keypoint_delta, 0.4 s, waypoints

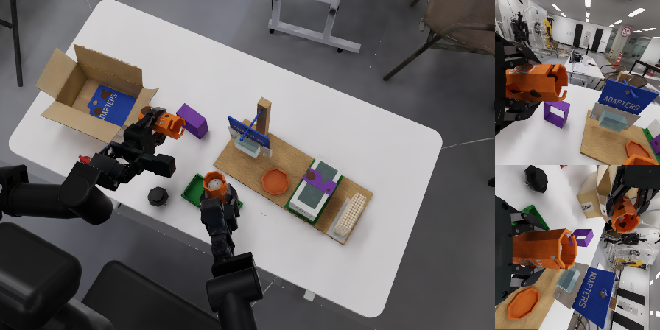R -77 1233 323, -10 46 88, 98 -11 17, 56. L -220 1133 485, 44 45 78, 2 86 -51, 56. Camera 1340, 0 95 31, 100 0 0

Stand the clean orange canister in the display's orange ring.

R483534489512440528494456514 L475481531499516475477555489
